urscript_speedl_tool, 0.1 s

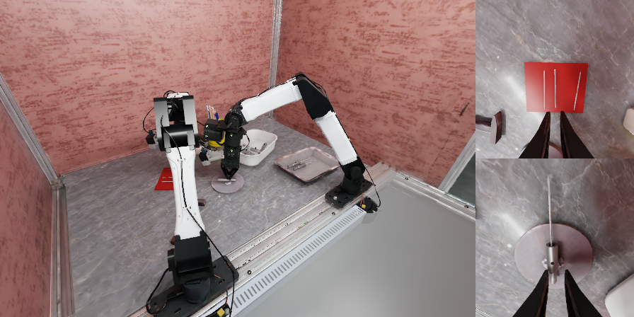R -35 521 678, -11 99 0, 3 0 100, 25. L -238 477 707, -27 96 -3, -5 2 100, 17. Camera 561, 0 55 84, 100 0 0

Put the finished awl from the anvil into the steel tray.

speedl(in_tool([0.009, 0.000, 0.002, 0.01, 0.05, 0.00]), a=5) # right
rq_move(183) # right
speedl(in_tool([0.000, 0.000, 0.000, 0.00, 0.00, 0.00]), a=5) # left
rq_move(207) # left
